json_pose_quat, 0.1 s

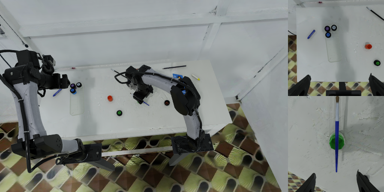R 279 -55 83, -1 -1 -100, 75 -66 0, 64. L 279 346 306, 45 -4 -89, -2 -100 3, 92. Camera -180 -37 959, 48 -2 -88, -8 -100 -2
{"right": {"position": [0.279, -0.055, 0.083], "rotation": [0.003, 0.911, 0.412, -0.005], "gripper": 0.064}, "left": {"position": [0.279, 0.346, 0.306], "rotation": [0.017, 0.973, -0.008, 0.231], "gripper": 0.092}}

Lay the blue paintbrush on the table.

{"right": {"position": [0.279, -0.055, 0.076], "rotation": [0.002, 0.911, 0.412, -0.004]}}
